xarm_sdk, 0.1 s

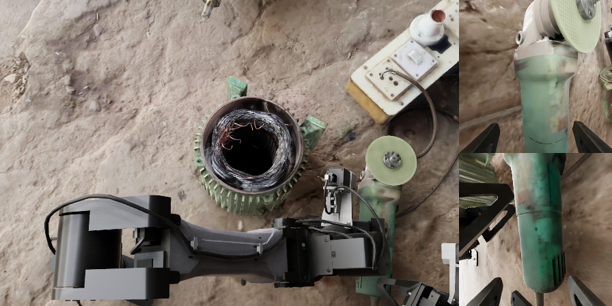R 145 -243 71, 28 67 -69, 12 -73 -67, 70. L 222 -163 61, 54 -45 -71, 13 -79 60, 78. Camera 44 10 815, 28 11 -95, 35 -94 0
right.set_servo_cartesian([145.5, -243.4, 71.3, -135.8, -16.7, -6.5])
right.set_gripper_position(645)
left.set_servo_cartesian([222.5, -163.4, 61.1, 139.8, -21.8, 26.8])
left.set_gripper_position(725)

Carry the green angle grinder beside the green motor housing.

right.set_servo_cartesian([144.8, -229.6, 43.6, -137.9, -18.3, -6.2])
right.set_gripper_position(640)
left.set_servo_cartesian([238.3, -187.0, 47.2, 138.5, -21.6, 27.0])
left.set_gripper_position(735)
